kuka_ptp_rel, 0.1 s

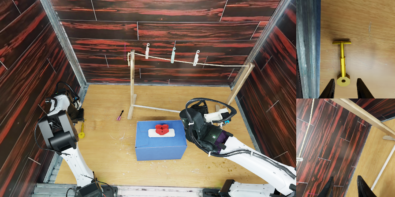R joints 52 72 63 -23 73 94, 315 -183 331, 89 -42 -17, -33 -35 -88, 40. L joints 27 118 94 -63 3 16, 368 478 74, 7 -2 -100, 18 -98 3, 37. Camera -101 53 893, 63 2 -78, 3 -100 0

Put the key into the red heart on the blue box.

R: GRIP(40.4)
L: PTP_REL {A1 0.04, A2 0.00, A3 -0.08, A4 0.17, A5 0.03, A6 -0.01}
L: GRIP(37.5)
